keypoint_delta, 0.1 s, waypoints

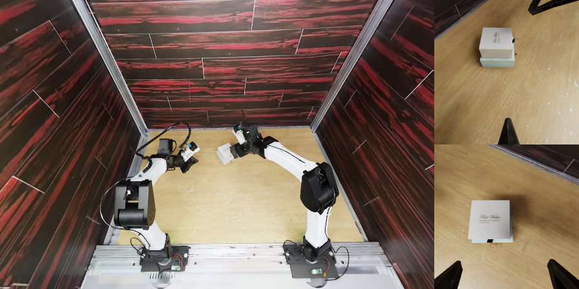R 97 739 576, -32 76 57, 87 0 49, 93. L -125 758 508, 70 59 39, 49 -1 -87, 0. Camera 892, -2 78 63, 100 3 0

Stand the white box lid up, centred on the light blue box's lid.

done
